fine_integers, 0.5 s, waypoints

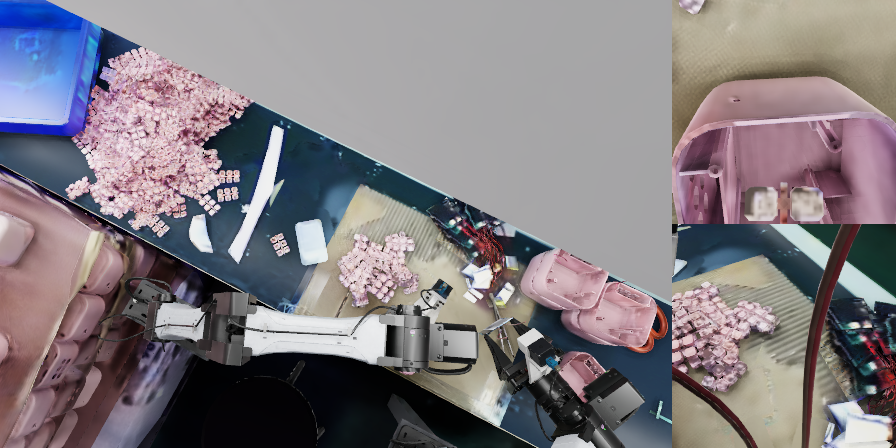R 270 -269 156, 48 78 -40, 85 -53 -1, 53. L 184 -123 123, 5 -12 -99, -20 -97 10, 28. Camera 149 2 1014, 18 9 -98, 46 -89 0
26983,-26883,15566,-19730,-10947,-12840,5331,18407,-12297,12261,30144,-3057,880,2793

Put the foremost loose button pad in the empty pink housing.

26979,-26865,15591,-19719,-11044,-12876,4994,17613,-13378,13061,30063,-2501,889,2213
